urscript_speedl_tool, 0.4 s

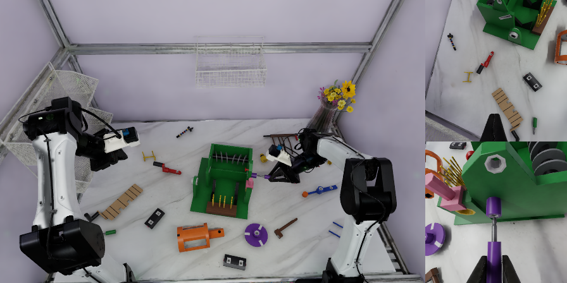R 223 780 478, -74 67 -6, 14 25 96, 14. L -261 584 427, 42 84 34, 29 23 -93, 0. Camera 878, 0 77 64, 100 0 0

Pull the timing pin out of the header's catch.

speedl(in_tool([-0.016, 0.000, -0.018, 0.00, 0.00, 0.00]), a=5) # right
rq_move(224) # right
speedl(in_tool([0.000, 0.000, 0.000, 0.00, 0.00, 0.00]), a=5) # left
rq_move(255) # left
